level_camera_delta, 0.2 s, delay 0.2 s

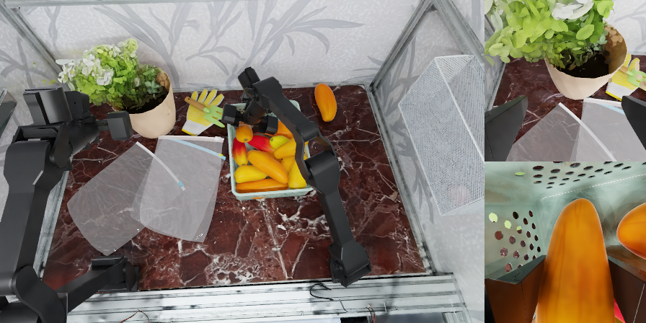R 3 793 506, -30 95 8, 95 30 -9, 51. L -349 549 379, -5 65 76, 100 -1 7, 86. Camera 834, 0 90 43, 100 0 0

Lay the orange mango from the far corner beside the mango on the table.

R500500500500500500490
